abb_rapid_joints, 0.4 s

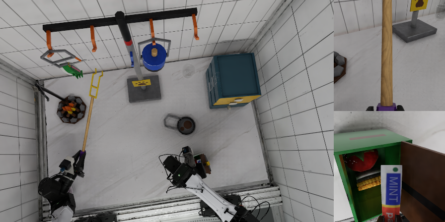R joints 42 91 63 -79 20 36, 189 -213 108, 2 -43 -90, 16 -89 43, 12. L joints 23 78 20 34 50 18, 336 305 135, 83 -49 -27, -50 -86 2, 20. Camera 283 -74 1164, 19 -3 -98, -14 -99 0
T_ROB_R: MoveAbsJ [41.8,90.9,63.4,-79.3,19.8,35.6], vmax, fine, tool0;
T_ROB_R: g_MoveTo 11.6;
T_ROB_L: MoveAbsJ [23.3,78.1,19.7,33.8,50.4,18.4], vmax, fine, tool0;
T_ROB_L: g_MoveTo 19.9;

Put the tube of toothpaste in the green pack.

T_ROB_R: MoveAbsJ [39.4,95.8,63.7,-76.3,18.2,33.8], vmax, fine, tool0;
T_ROB_R: g_MoveTo 7.7;
T_ROB_L: g_MoveTo 9.1;
